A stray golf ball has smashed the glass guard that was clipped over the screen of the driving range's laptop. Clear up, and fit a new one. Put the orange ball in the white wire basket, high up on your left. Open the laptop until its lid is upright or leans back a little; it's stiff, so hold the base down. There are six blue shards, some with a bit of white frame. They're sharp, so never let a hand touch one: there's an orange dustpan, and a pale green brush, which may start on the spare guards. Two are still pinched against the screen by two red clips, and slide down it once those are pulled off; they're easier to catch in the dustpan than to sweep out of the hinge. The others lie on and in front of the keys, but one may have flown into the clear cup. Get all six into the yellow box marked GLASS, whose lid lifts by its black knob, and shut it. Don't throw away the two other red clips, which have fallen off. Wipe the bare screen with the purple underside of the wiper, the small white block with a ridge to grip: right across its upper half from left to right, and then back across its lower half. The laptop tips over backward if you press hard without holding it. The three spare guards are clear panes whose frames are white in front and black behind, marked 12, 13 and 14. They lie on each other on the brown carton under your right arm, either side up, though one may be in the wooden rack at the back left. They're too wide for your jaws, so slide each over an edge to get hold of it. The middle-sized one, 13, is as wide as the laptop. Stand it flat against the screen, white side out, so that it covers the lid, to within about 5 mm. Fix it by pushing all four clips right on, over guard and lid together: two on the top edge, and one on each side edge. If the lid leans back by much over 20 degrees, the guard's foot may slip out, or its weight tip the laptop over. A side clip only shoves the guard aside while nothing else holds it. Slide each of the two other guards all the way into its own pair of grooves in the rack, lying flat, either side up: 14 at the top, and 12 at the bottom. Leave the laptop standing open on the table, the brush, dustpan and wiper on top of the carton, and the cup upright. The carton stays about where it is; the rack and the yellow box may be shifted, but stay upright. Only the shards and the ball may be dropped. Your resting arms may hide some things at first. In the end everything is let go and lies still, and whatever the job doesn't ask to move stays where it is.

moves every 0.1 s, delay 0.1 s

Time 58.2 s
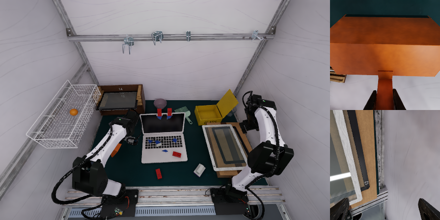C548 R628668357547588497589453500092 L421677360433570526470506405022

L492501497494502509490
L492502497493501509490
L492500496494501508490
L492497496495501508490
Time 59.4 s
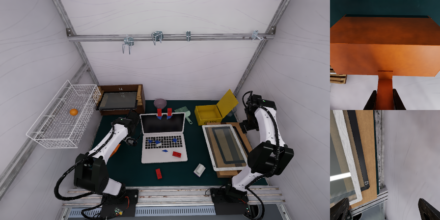C548 R628668357546588497589453500092 L419678359428566524468499405022

hold
hold
hold
L501499501
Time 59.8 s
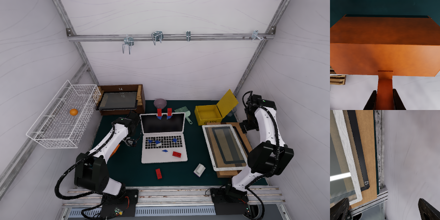C548 R628668357546588497589453500092 L419678359428566523468497405022

L501499501
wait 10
L503508500502499498508
L505516500503498497500
L508524494500497496500
L509530486496497496500
L516527486496497494500
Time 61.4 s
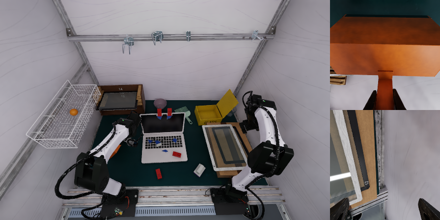C548 R628668357546588497589453500092 L421682358429567523468499405022

L522523488497497492500
L526523487496497491500
L528527485495497490500
L530531485494497488500
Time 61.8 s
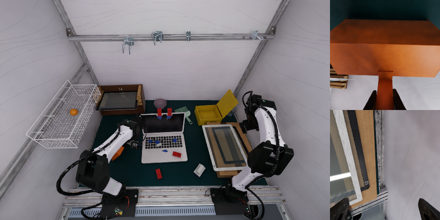C548 R628668357546588497589453500092 L427684357430568523468500405022

L533535486494497486500
L533539487494497484500
L533542488495497483500
L531544487494497483500
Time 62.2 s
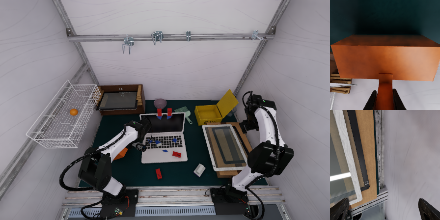C548 R628668357546588497589453500092 L435689355436573523466501406022

L529545487494496484500
L522539489494496487500
L518535489494496489500
L515531489495497491500
